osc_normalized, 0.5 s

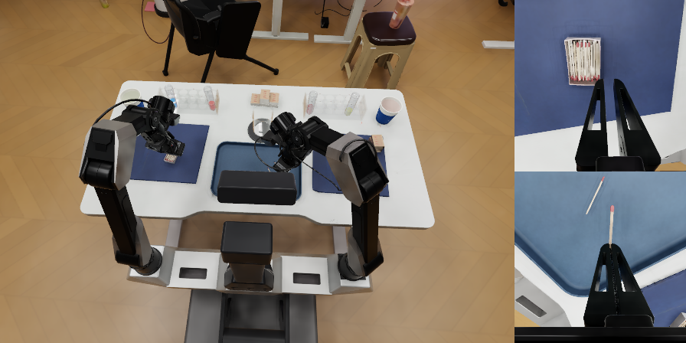R 287 -100 67, 13 18 -97, 80 -60 0, 1. L 334 271 60, 23 -7 -97, -24 -97 1, 8. Camera -177 -21 909, 47 1 -88, 2 -100 1

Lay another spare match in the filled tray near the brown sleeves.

[-0.001, -0.066, 0.020, 0.004, 0.010, -0.031, 1.00, -0.024, -0.022, 0.037, 0.009, 0.033, 0.002, 0.84]
